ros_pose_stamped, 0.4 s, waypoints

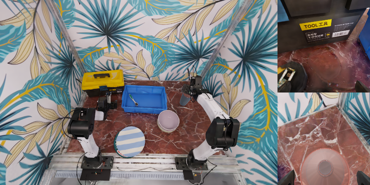R 464 -358 199, 66 -30 -69, -42 -91 0, 93. L 454 280 55, 86 -11 -50, -12 -99 0, 90. Camera -105 49 886, 62 -1 -79, 1 -100 1
right_pose: {position: {x: 0.4636, y: -0.3585, z: 0.1988}, orientation: {x: 0.898, y: -0.196, z: 0.385, w: 0.082}}
right_gripper: {position: 0.0928}
left_pose: {position: {x: 0.4540, y: 0.2800, z: 0.0546}, orientation: {x: 0.863, y: -0.052, z: 0.501, w: 0.033}}
left_gripper: {position: 0.0899}

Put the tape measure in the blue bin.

right_pose: {position: {x: 0.4259, y: -0.3424, z: 0.2311}, orientation: {x: 0.902, y: -0.201, z: 0.373, w: 0.086}}
right_gripper: {position: 0.0938}
left_pose: {position: {x: 0.4416, y: 0.3360, z: 0.0559}, orientation: {x: 0.900, y: 0.030, z: 0.434, w: -0.012}}
left_gripper: {position: 0.0907}
